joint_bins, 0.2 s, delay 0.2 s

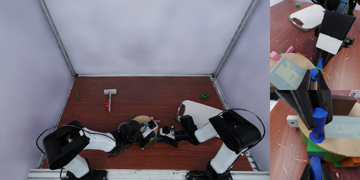R joints 22 97 19 26 -52 -47, 201 -79 23, 5 87 -49, 100 -4 2, 16. L joints -55 87 27 30 8 6, 200 -30 87, 36 -78 -50, -91 -41 -1, 13. Camera -155 47 862, 66 2 -75, 1 -100 -2

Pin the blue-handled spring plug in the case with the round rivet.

128 128 128 129 128 128 0 128 128 128 128 128 128 0
